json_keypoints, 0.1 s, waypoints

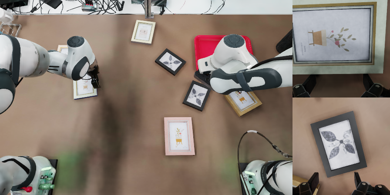R 441 -308 78, 0 0 -100, 63 78 0, 72. L 494 294 7, 0 1 -100, 98 19 0, 89. Camera 10 -22 973, 36 3 -93, 2 -100 -3
{"right": {"points": [441.7, -307.7, 197.9, 412.5, -343.4, 78.0, 470.2, -272.0, 77.8]}, "left": {"points": [494.2, 293.3, 127.3, 547.1, 304.6, 7.1, 440.1, 283.7, 7.5]}}

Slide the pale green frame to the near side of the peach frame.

{"right": {"points": [441.9, -307.8, 197.6, 412.7, -343.8, 77.7, 470.6, -272.0, 77.5]}, "left": {"points": [472.5, 353.3, 127.3, 526.8, 356.2, 7.3, 417.9, 351.3, 7.3]}}
